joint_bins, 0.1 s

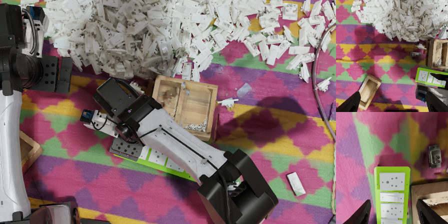R joints 51 99 73 -51 0 -29, 227 84 100, 14 19 -97, 98 -19 10, 67. L joints 13 77 97 -84 5 12, 276 246 306, 44 1 -90, 0 -100 -1, 95. Camera -84 -46 1071, 37 4 -93, 12 -99 0

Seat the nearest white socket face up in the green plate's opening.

128 128 128 128 128 128 180 128 128 128 128 128 128 255
